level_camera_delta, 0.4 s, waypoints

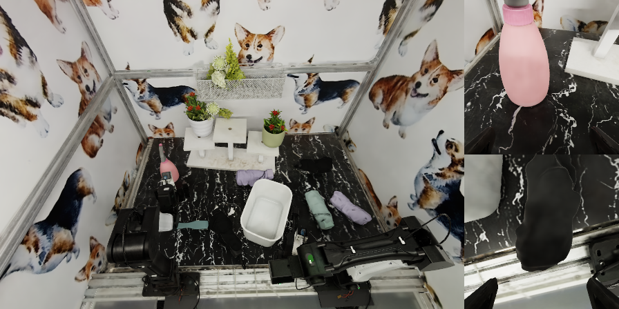R 196 790 164, 5 97 25, 97 1 -25, 89. L -284 808 497, -19 41 89, 98 -1 21, 90. Camera 885, -2 76 64, 100 2 0

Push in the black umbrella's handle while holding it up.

R506495512509499495501 L500500500
